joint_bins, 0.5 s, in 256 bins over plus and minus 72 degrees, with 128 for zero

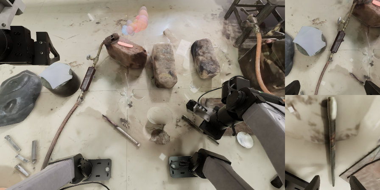R joints -21 65 37 -63 5 -66, 134 -268 51, -6 -5 -100, 72 -70 -1, 44. L joints 12 77 98 -83 6 11, 281 256 304, 47 1 -89, 0 -100 -1, 92. Camera 54 1 555, 41 -3 -91, -3 -100 2

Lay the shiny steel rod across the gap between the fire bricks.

128 128 128 128 128 128 120 128 128 128 128 128 128 255
